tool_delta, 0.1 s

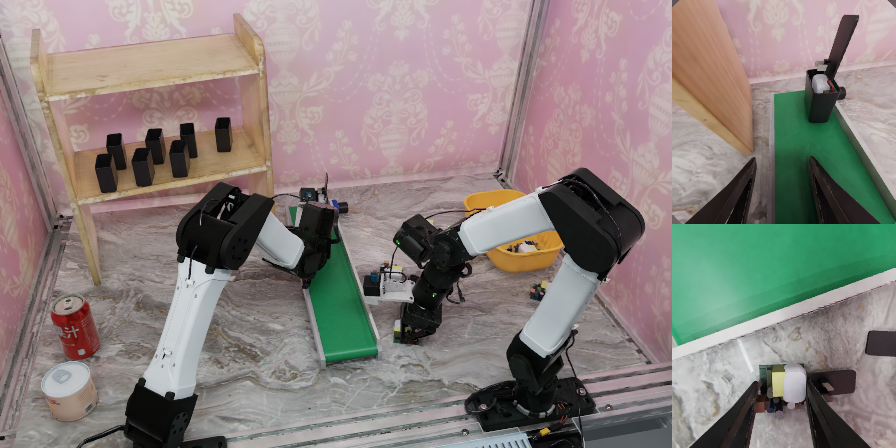R 137 832 828, -32 95 8, 14 -4 99, 50. L -72 796 1076, -16 39 91, 99 10 13, 56. Camera 852, 0 58 81, 100 0 0

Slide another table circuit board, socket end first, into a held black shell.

R501502487495499514494 L566479479496518491501
